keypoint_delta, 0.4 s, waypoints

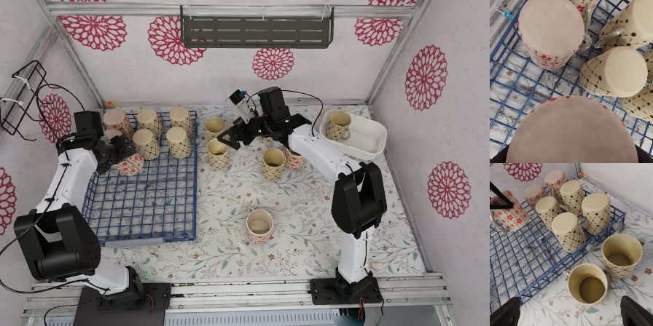R -43 692 544, -80 52 29, 48 27 84, 92. L -390 753 488, -6 86 50, 83 -23 51, 81. Camera 913, 1 85 52, 100 -1 0

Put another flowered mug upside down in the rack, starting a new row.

R488528503525547490526523496 L474537501433512479497474522
